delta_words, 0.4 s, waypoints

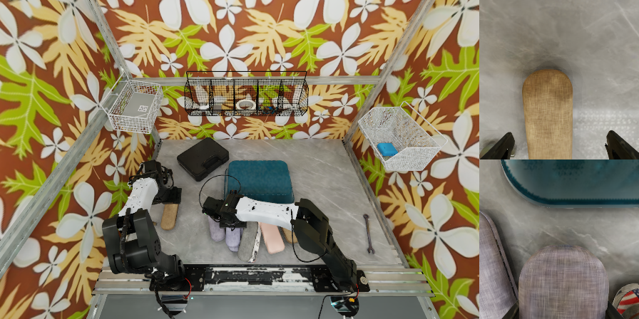R -31 816 331, 3 96 29, 100 -3 -1, 60. L -312 780 413, 0 97 23, 100 -1 2, 80. Camera 864, -1 77 64, 100 1 0

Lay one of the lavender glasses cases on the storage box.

R right 3 up 27 away 6 tipaway 1 tipleft 1 close 15 L right 15 up 1 near 9 tipnear 1 ccw 1 tipright 1 open 8
